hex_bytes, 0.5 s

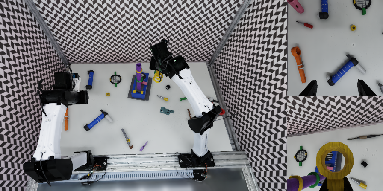R 87 621 556, -8 69 72, 99 14 -3, 18. L -313 699 378, -2 88 47, 100 0 3, 60. Camera 943, 2 87 49, 100 -2 0

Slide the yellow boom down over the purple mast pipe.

7B860B73B9747C2585FFF8008008008008008005D3
